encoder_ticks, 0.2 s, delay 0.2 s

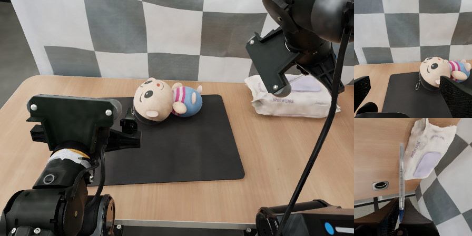R joints 11 69 -50 -43 62 -76, 266 -237 207, 45 -53 -72, 89 31 33, 7. L joints 1 -1 0 -2 18 7, 177 160 153, 98 3 -21, 1 -100 -6, 100. Camera -156 11 467, 72 2 -69, 4 -100 1
2170,2827,1476,1555,2752,1187,7,2056,2042,2046,2023,2251,2127,100

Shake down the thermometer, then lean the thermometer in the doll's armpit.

2223,2671,1448,1550,2807,1129,0,2056,2042,2046,2023,2251,2127,100
